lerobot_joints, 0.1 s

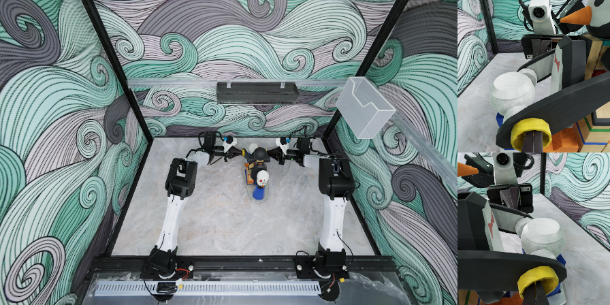R joints 0 133 88 11 -75 -32, 515 -147 115, 23 96 -14, 97 -23 -2, 0. L joints -15 145 107 12 70 26, 514 -4 115, 4 -99 -14, -100 -4 -3, 0. Camera -138 68 869, 66 -1 -75, 0 -100 0
{"right_j1.pos": -0.3, "right_j2.pos": 133.1, "right_j3.pos": 87.8, "right_j4.pos": 10.8, "right_j5.pos": -75.2, "right_j6.pos": -32.2, "right_grip.pos": 0, "left_j1.pos": -15.4, "left_j2.pos": 144.5, "left_j3.pos": 107.3, "left_j4.pos": 12.0, "left_j5.pos": 70.2, "left_j6.pos": 25.6, "left_grip.pos": 0}

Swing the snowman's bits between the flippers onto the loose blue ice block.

{"right_j1.pos": -2.5, "right_j2.pos": 132.5, "right_j3.pos": 88.4, "right_j4.pos": 10.8, "right_j5.pos": -74.3, "right_j6.pos": -32.4, "right_grip.pos": 0, "left_j1.pos": -14.6, "left_j2.pos": 143.7, "left_j3.pos": 106.9, "left_j4.pos": 11.9, "left_j5.pos": 70.4, "left_j6.pos": 25.1, "left_grip.pos": 0}
